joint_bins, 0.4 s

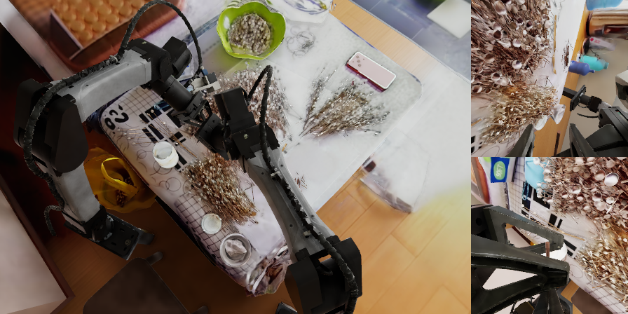R joints 48 123 108 -40 -24 61, 315 144 153, 5 67 -74, -8 -74 -67, 1. L joints -5 113 89 -67 51 -1, 356 147 144, -7 -78 -63, -3 -63 78, 37. Camera 95 -54 786, 31 15 -94, 43 -90 0

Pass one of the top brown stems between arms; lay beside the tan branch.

128 127 127 129 128 129 0 128 128 128 127 128 129 97
